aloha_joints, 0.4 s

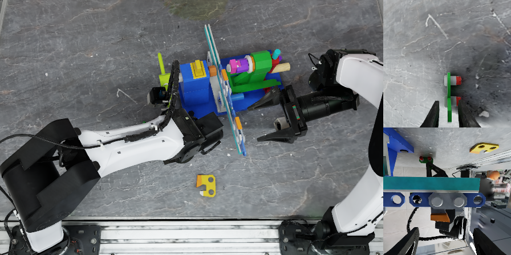R joints 0 110 64 -84 -70 47, 242 -147 140, -22 94 -26, -97 -23 -1, 68. L joints -58 112 69 -58 -36 -71, 248 97 40, 42 43 -80, 24 -90 -36, 25. Camera 3 6 815, 32 -1 -95, -1 -100 1
[-1.010, 1.961, 1.210, -1.016, -0.633, -1.232, 0.26, 0.007, 1.922, 1.121, -1.472, -1.225, 0.818, 0.72]

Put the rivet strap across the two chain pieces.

[-1.049, 1.933, 1.276, -1.138, -0.623, -1.283, 0.27, 0.200, 1.727, 1.257, -1.317, -1.095, 1.011, 0.57]
